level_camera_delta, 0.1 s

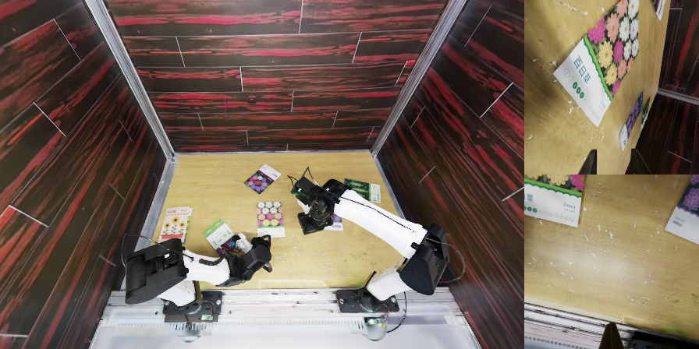R 158 724 329, -6 100 4, 96 4 28, 0. L 7 823 329, 40 50 77, 18 -86 47, 27. Camera 892, -1 78 63, 100 2 0

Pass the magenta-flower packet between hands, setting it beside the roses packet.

R500500500 L493476498503496499501
